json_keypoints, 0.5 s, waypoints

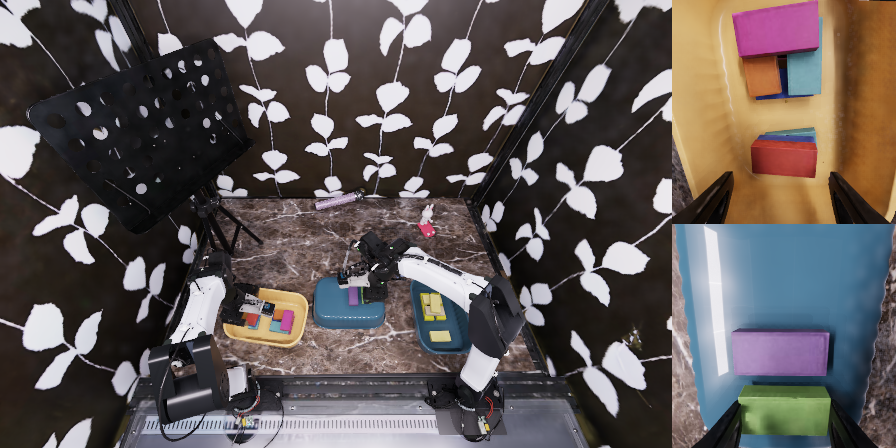R 264 -40 93, -1 23 -97, 100 0 -1, 59. L 212 321 76, 7 -20 -98, -97 24 -12, 75. Camera -101 71 899, 62 -2 -78, -1 -100 2
{"right": {"points": [265.0, -67.8, 209.9, 224.6, -40.4, 93.3, 304.0, -40.4, 92.8]}, "left": {"points": [204.0, 344.7, 193.1, 166.2, 331.8, 70.3, 258.1, 309.4, 81.3]}}

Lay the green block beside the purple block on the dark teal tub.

{"right": {"points": [260.8, -56.8, 205.7, 225.6, -28.1, 89.3, 295.1, -28.6, 88.9]}, "left": {"points": [219.8, 345.1, 165.1, 167.5, 331.7, 47.7, 260.8, 309.5, 47.9]}}
